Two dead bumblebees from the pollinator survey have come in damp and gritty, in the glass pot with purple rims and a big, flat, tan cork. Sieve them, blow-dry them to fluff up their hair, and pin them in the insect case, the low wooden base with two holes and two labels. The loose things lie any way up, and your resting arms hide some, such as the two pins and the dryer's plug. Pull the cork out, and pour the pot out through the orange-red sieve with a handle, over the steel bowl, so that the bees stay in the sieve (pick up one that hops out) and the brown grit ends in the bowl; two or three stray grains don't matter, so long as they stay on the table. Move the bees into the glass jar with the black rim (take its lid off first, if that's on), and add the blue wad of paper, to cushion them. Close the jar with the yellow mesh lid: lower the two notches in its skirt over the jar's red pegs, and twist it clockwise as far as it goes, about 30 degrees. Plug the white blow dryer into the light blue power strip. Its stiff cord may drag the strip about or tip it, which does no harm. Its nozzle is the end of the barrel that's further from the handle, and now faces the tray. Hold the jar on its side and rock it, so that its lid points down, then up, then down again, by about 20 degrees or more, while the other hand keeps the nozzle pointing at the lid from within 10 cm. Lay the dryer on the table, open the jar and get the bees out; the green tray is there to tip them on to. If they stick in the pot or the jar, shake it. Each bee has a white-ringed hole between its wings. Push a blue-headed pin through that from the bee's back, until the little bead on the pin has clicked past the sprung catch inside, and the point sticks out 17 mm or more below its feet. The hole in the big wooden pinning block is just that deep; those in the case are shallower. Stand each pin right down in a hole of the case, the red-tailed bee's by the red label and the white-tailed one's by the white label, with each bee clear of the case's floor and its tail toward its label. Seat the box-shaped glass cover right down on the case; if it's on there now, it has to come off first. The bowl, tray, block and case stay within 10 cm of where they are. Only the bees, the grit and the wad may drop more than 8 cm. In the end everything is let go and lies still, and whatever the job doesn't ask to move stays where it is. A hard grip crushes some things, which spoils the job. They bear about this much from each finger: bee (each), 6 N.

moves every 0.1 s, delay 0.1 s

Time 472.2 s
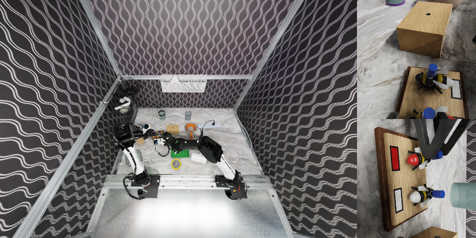C551 R464707370448553568497420560026 L441710380587536534535504407035

L497473491504500499500
L491468486504500498500
L482466488502500498500
L473464493
L481472496
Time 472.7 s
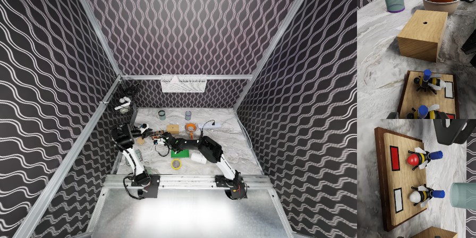C551 R464707370448553568497420560026 L438703379586535536535508407035

L493485493499501497500
L504499489495501495500
L504502492495501496500
L503502494496500496500
L502503495497500497500
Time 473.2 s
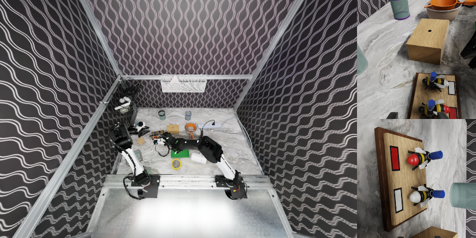C551 R464707370448553568497420560026 L434697379586535536535510407035

L501502497497500497500
L501501498
hold
hold
L499498501
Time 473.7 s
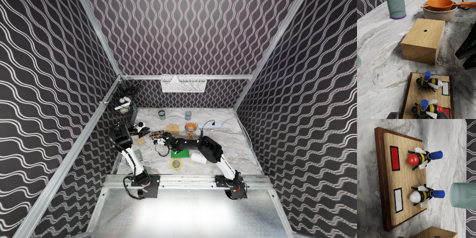C551 R464707370448553568497420560026 L434698377588534534535506406035

L499498501
L499499501
hold
hold
R511491499499501501500 L492503487498499507510
R522481498499502501500 L486507474494498514510
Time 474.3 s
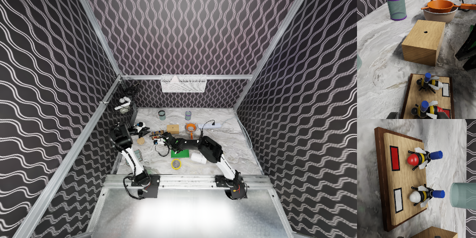C551 R464707370448553568497420560026 L434697377588533535535506407037

R522480498499502501500 L487507473494498515506
R528475498498507505500 L487502473494500518510
R534479497496510507500 L488500475494501520510
R542487494494512507500 L488502472492500520505
R545488495493514508500 L487503469490499521510
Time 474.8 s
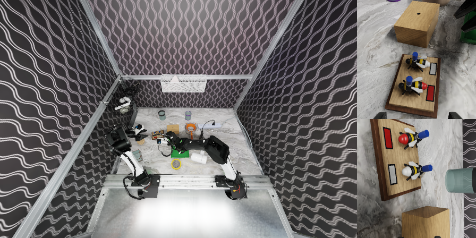C551 R473702367450554568501422563026 L430698369581546535537506407054

R547487497494516509500 L486503469490499521510
R547487496494517509500 L485504469489499521506
R547488496494517509500 L484504468489499521510
R548488495494517509500 L484504467488498520510
R549491495493517509500 L485503466487498520506
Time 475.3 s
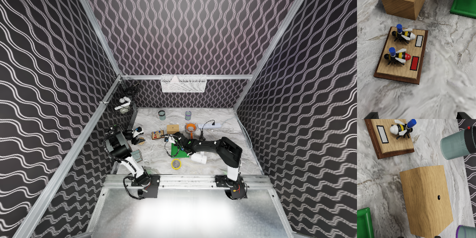C551 R490697364456555572520428567026 L425697360569565532537506407070

R550492494493518508500 L485503465487498520510
R550493493493518508500 L485503465487498520510
R549495493492517507500 L485503465487498520506
R550495492492517507500 L484503465487497520507
R551496492492517507500 L483502464487497520507
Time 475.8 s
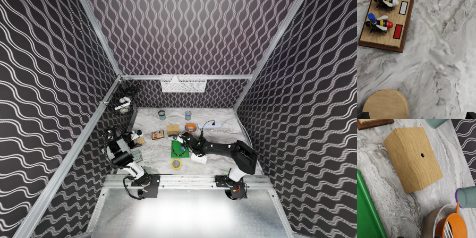C551 R507692361464556575540437567026 L420697350553581526538505407084

R550497491492517506500 L483502465488497520500
R551498491492517506500 L482502465488497520500
R551499490491517506500 L483502464488497520500
R551500490491517505500 L482501465488497520500
R551500489491517505500 L482501465487496521500
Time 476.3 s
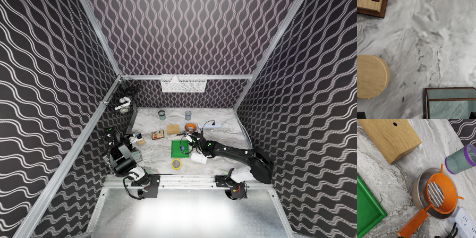C551 R527686357472558576561449561026 L414696338534593517539503408089

R550501488490517505500 L481500465487496521500
R550503487490516504500 L481500465488496521500
R549503486490515504500 L483500466488496521500
R549504485489515504500 L485499468488496521500
R546504485489514504500 L486499471488496521500
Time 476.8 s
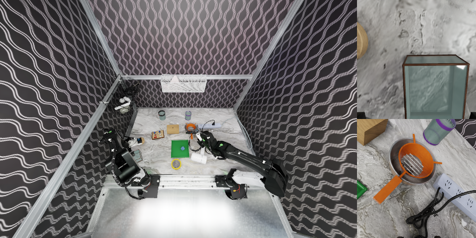C551 R542681354480561577575459551026 L410695329516598509541502409089

R545504484488514505500 L489499479491497516500
R545504483488514505500 L491500486493498512500
R542504484488513505500 L492500490495498508500
R542501484489513506500 L494501493497498507500
R541498484489513506500 L495501494497499506500
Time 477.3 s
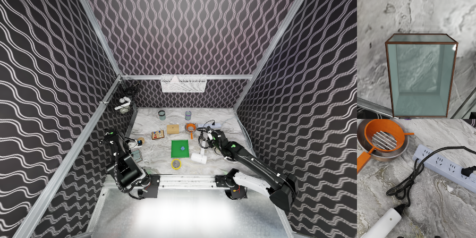C551 R562679350490567574588472537026 L408695324504600502542500409089

R537494486490512506500 L495500494498499506500
R536490487490512507500 L496499496499499505500
R537491486490512508500 L496499498500499504500
R535493486490511507500 L497500501
R534493486490509507500 L498501502
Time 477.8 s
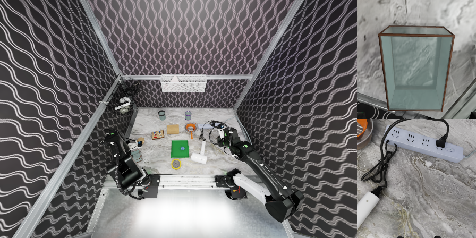C551 R579674347499572569597483519026 L407695322500600500544500410089

R534491488490508507500 L499501502
R534490489491507507500
R521494491492503505500
R514498492492500505500
R512500493492500505500
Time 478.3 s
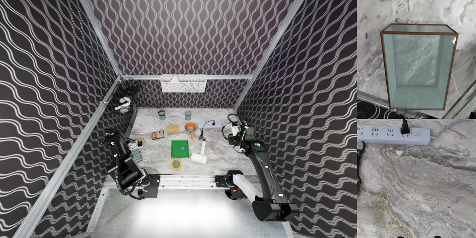C551 R593669344503576564600492504026 L407695323499600500544501410089

R515498495494501505500
R513496496495501504500
R508497496496499503500
R505498497496498503500
R505499497496499502500
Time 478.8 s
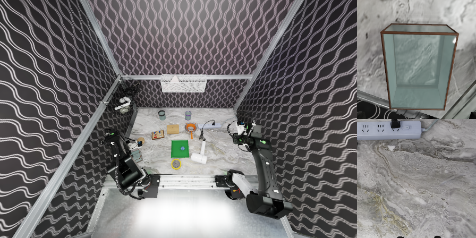C551 R600668343503579561600497499026 L407695323499600500544501410089

R505499497496499502500
R505498497497499502500
R505498497497500502500
R503499498497499502500
R500500499497498502500
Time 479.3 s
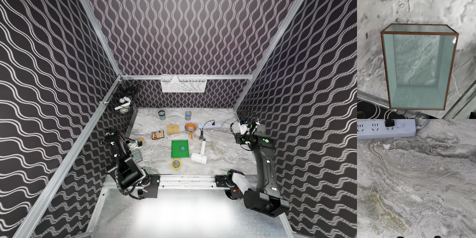C551 R603667343503581559600498497026 L407695323499600500544501410089

R499501499498498502500
R498501499498498501500
R498501499
R498501499
R498501499
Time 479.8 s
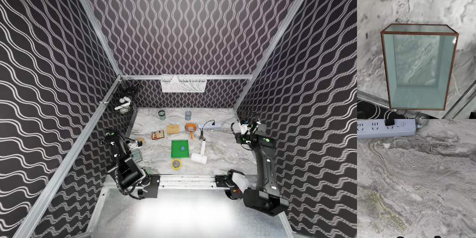C551 R603667342502581558600499497026 L407695323499600500544501410089

hold
hold
hold
hold
hold
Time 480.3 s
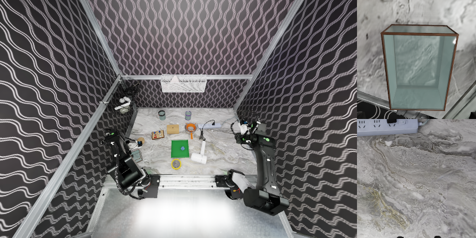C551 R603667342501582557600500499026 L407695323499600501544501410089

L499506502
L498512504500501500500
L498517505
L498518506
L497518506501502501500
L497518506
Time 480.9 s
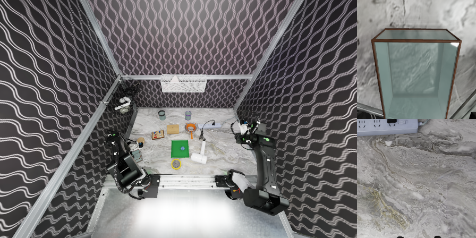C551 R603667342501582557600500499026 L407700323501600499543499410089

L497518505
L498518504502502502500
L497516504502501502500
L497514505502501502500
L496512505502501502500
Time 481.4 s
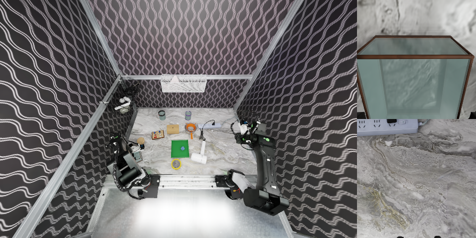C551 R603667342501582557600500499026 L408708322501600498543498410089

L497507505502501502500
L497506504
L498507504
L499509502
L499509501
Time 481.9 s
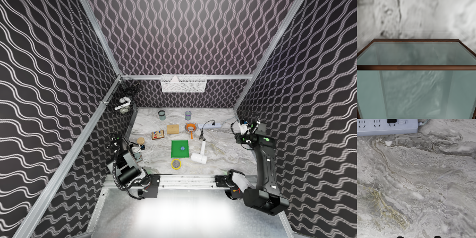C551 R603667342501582557600500499026 L408711323500600499542499409089

L498506502
L497503503
L497501503
L498501502
L499501502
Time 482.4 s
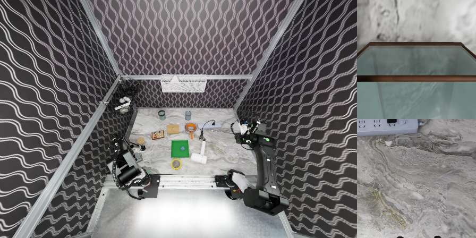C551 R603667342501582557600500499026 L408713323500600500542500409089

hold
hold
hold
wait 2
L500500499500500500494
L499500499500500500494
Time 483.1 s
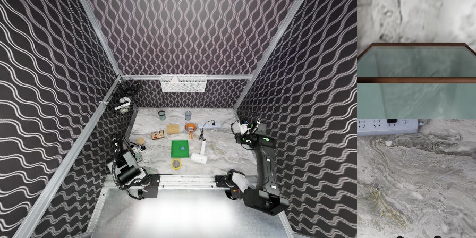C551 R603667342501582557600500499026 L408713323499600500542500409088

L499500499500500500488
L499499500500500500488
L500499500500500500488
L500499500500500500488
L500499500500500500494
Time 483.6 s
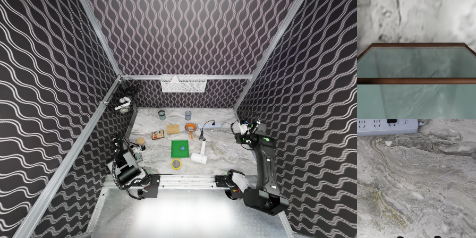C551 R603667342501582557600500499026 L408714323499600500541500409079

L500499500500500500494
L500499500500500500494
L500499500500500500504
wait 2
L504484495
L508469489
L513452500500502500500
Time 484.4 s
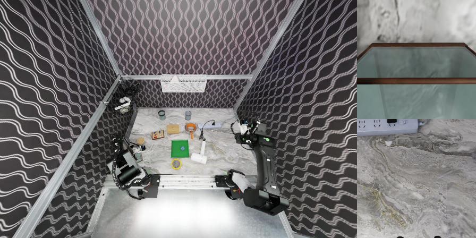C551 R603667342501582557600500499026 L408713322500600499541499409079

L515442516501503501500
L518451528501504500500
L522465528499502499500
L523476525497499498500
L517484518497497498500
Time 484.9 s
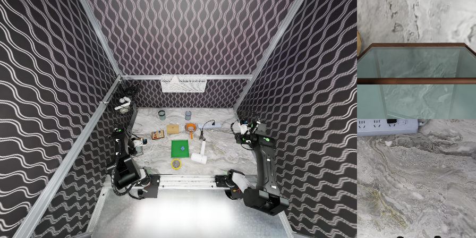C551 R603667342501582557600500499026 L414695331498600502532502405079

L515484522499496499500
L517484527500497500500
L521483534
L517486528501498500500
L516488527501497500500
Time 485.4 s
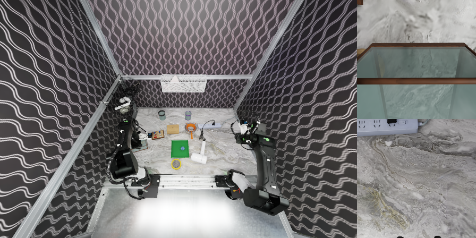C551 R603667342501582557600500499026 L424690344500600500528500404079

L518489528500497500500
L522488535501498500500
L518490528
L517491527501497500500
L518492529501497500500
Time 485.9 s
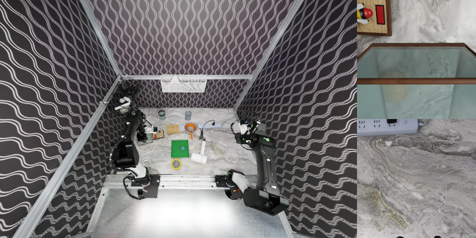C551 R603667342501582557600500499026 L431688353500600499526499403079

L522492537501499500500
L519495529
L518497528501499500500
L518499529501499500500
L521500537502500500500
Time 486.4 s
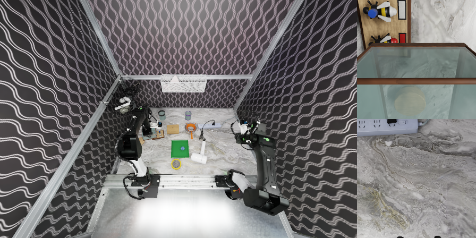C551 R603667342501582557600500499026 L439687365500600499523499403079

L519501532
L516505526501500501500
L513507521
L511509520501499501500
L508509518502499501500
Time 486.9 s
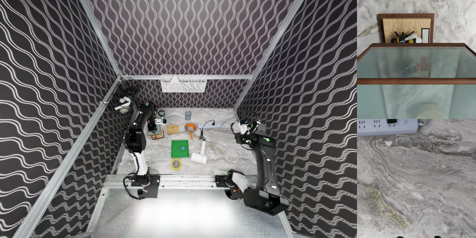C551 R603667342501582557600500499026 L446690375500600498519498402079

L508507518
L506503518504499500500
L504500516504499500500
L502501512504499500500
L501503509504499500500
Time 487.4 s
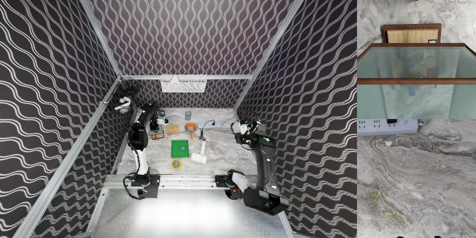C551 R603667342501582557600500499026 L449694378499600497518497402079

L501506508504498500500
L501509506503498500500
L501508504
L501504505
L501501505503499500500
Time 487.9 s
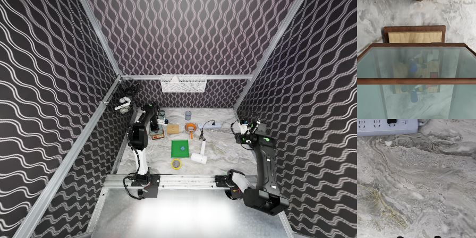C551 R603667342501582557600500499026 L449697379500600498518498402079

L501500505503499500500
L501499504
L501499503
L501499503
L501499503
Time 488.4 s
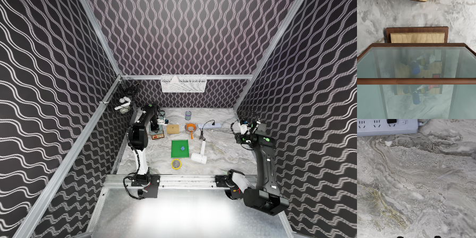C551 R603667342501582557600500499026 L449697380500600499518499402079

L500498502
L500497501
L500497501
L499497500
L499497500
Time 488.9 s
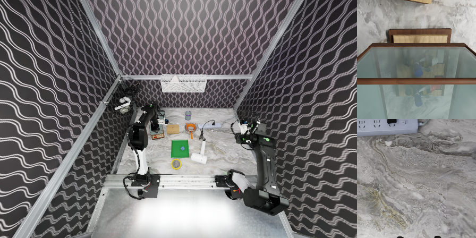C551 R603667342501582557600500499026 L449697380500600500519500402079

L500497500
L499498500
L499503501
L498509501500499500500
L498516501
L498521501
L499523502
L499522502
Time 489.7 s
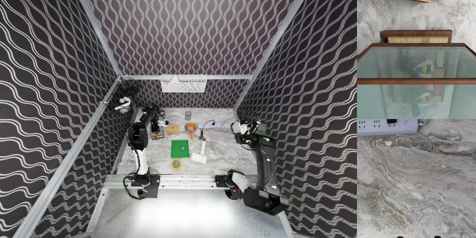C551 R603667342501582557600500499026 L449702379500600498519499402079

L500515504
L500511504
L500509504
L499511502
L499512500
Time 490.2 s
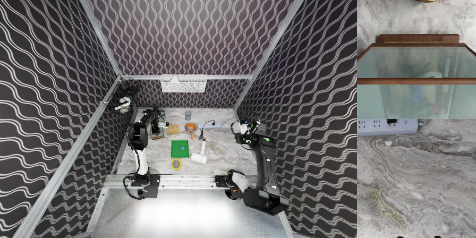C551 R603667342501582557600500499026 L449707379500600500519500402079

L499511500
L500511501
L500511501
L499512501
L499510501
